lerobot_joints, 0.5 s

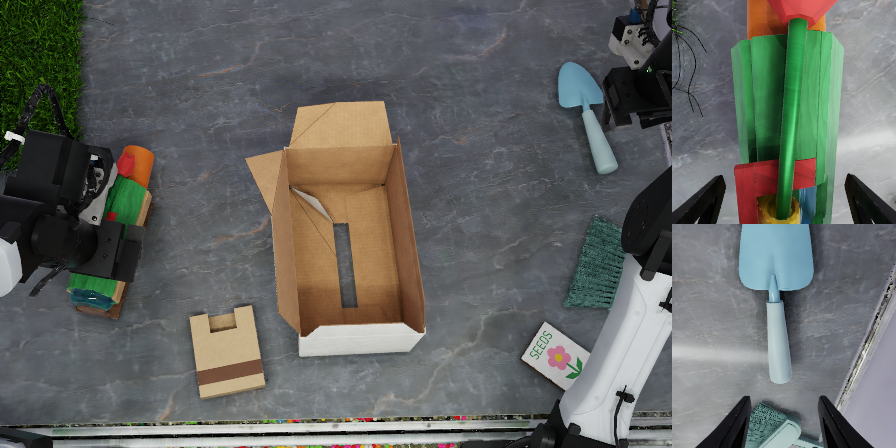R joints -17 139 136 -88 2 -24, 442 -449 92, -1 -3 -100, 11 -99 3, 54. L joints -11 81 48 -43 0 -1, 272 248 55, 25 -5 -97, -19 -98 1, 91. Camera 0 -2 850, 36 -6 -93, -2 -100 5
{"right_j1.pos": -17.5, "right_j2.pos": 138.6, "right_j3.pos": 136.1, "right_j4.pos": -87.7, "right_j5.pos": 2.0, "right_j6.pos": -24.0, "right_grip.pos": 58, "left_j1.pos": -11.4, "left_j2.pos": 80.6, "left_j3.pos": 48.1, "left_j4.pos": -42.8, "left_j5.pos": 0.1, "left_j6.pos": -0.7, "left_grip.pos": 98}

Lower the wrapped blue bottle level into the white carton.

{"right_j1.pos": -17.5, "right_j2.pos": 138.9, "right_j3.pos": 136.0, "right_j4.pos": -87.2, "right_j5.pos": 0.3, "right_j6.pos": -24.0, "right_grip.pos": 58, "left_j1.pos": -11.5, "left_j2.pos": 84.0, "left_j3.pos": 46.5, "left_j4.pos": -35.9, "left_j5.pos": 0.0, "left_j6.pos": -0.2, "left_grip.pos": 98}
